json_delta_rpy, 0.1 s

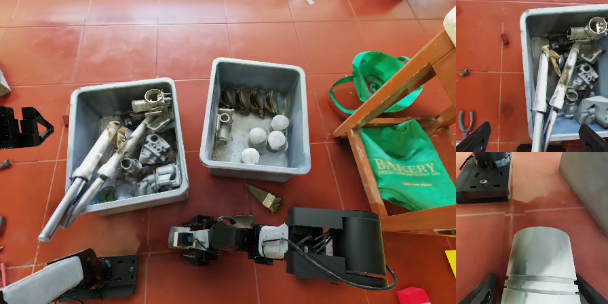R 63 84 13, 7 85 -53, 100 -8 -1, 81. L 272 357 310, 43 -1 -90, 3 -100 2, 95. Camera 40 -2 719, 38 -7 -92, -8 -100 5

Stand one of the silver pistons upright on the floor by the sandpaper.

{"right": {"rotation": {"roll": -0.5, "pitch": 0.0, "yaw": 0.0}, "grip": 0.86}}
